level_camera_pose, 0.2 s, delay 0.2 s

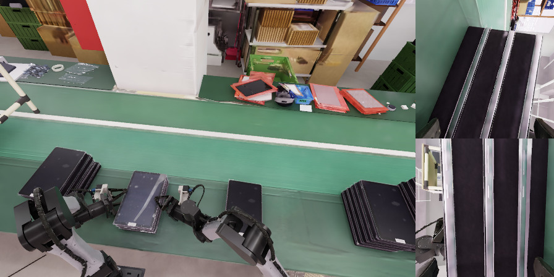R -176 829 339, -85 22 47, 26 96 2, 93. L -345 830 363, 76 28 59, 19 -96 22, 90. Camera 890, 2 75 66, 100 -3 0
R456707335415522547526596502093 L414708341576528559519404522090

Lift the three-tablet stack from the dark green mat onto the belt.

R454707335415522547526596502093 L416707341576528559519404521091
